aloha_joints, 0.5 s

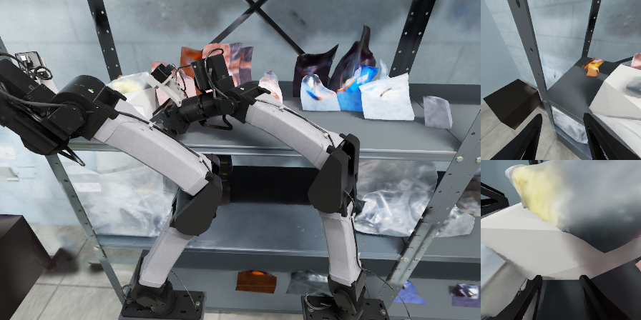R joints 55 108 124 -36 -29 -12, 239 255 411, 7 95 -31, 100 -7 1, 55. L joints 99 60 106 -80 64 32, 124 398 478, 82 51 -26, 53 -85 1, 61. Camera -356 14 727, 81 4 -58, 5 -100 0
[1.736, 1.050, 1.850, -1.397, 1.113, 0.555, 0.67, 0.967, 1.889, 2.163, -0.635, -0.499, -0.205, 0.60]

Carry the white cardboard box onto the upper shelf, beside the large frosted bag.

[1.736, 1.050, 1.850, -1.397, 1.113, 0.555, 0.67, 1.071, 2.202, 2.511, -0.481, -0.363, -0.072, 0.59]
